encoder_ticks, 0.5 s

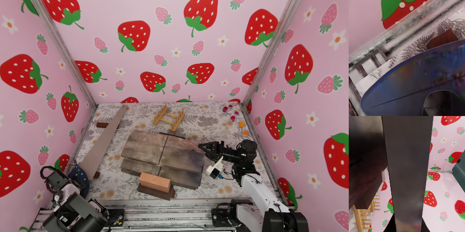R joints -1 59 21 36 -75 -95, 231 -148 252, 28 96 2, -6 0 100, 20. L joints 54 58 15 -15 -3 1, 126 489 18, 28 44 -85, 81 -58 -4, 27. Camera -122 -29 871, 66 0 -75, 0 -100 0
2040,2716,2286,2455,1192,970,20,2660,2709,2218,1882,2019,2062,27

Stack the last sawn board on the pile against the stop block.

2031,2777,2259,2521,1176,966,0,2661,2709,2220,1879,2021,2061,39
